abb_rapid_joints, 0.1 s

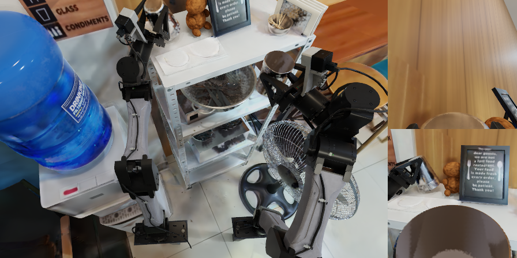R joints -21 66 101 -29 -54 4, 290 -158 65, 83 55 7, 55 -83 0, 63. L joints 1 108 113 41 24 -23, 501 132 111, 64 -41 65, -53 -85 -2, 64. Camera -83 47 458, 50 0 -87, -5 -100 -2
T_ROB_R: MoveAbsJ [-20.7,66.4,101.4,-28.9,-53.9,3.9], vmax, fine, tool0;
T_ROB_R: g_MoveTo 62.8;
T_ROB_L: MoveAbsJ [1.0,107.6,113.2,41.4,23.9,-22.9], vmax, fine, tool0;
T_ROB_L: g_MoveTo 63.6;

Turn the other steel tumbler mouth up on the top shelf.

T_ROB_R: g_MoveTo 21.7;
T_ROB_L: MoveAbsJ [1.6,105.4,110.5,42.8,24.7,-24.5], vmax, fine, tool0;
T_ROB_L: g_MoveTo 23.0;
